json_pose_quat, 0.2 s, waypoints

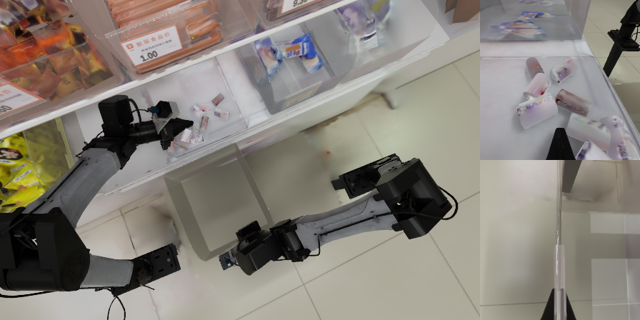R -33 91 -111, 5 50 -87, 99 5 9, 4. L 341 105 12, 0 -93 -37, -100 -1 1, 0. Camera 69 53 625, 19 -7 -98, -37 -93 0
{"right": {"position": [-0.033, 0.091, -0.111], "rotation": [0.155, -0.656, -0.709, -0.207], "gripper": 0.004}, "left": {"position": [0.341, 0.105, 0.012], "rotation": [0.399, 0.590, -0.581, 0.394], "gripper": 0.000}}

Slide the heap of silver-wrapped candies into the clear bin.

{"right": {"position": [-0.033, 0.091, -0.112], "rotation": [0.153, -0.657, -0.709, -0.205], "gripper": 0.000}, "left": {"position": [0.306, 0.097, 0.012], "rotation": [0.393, 0.598, -0.579, 0.392]}}
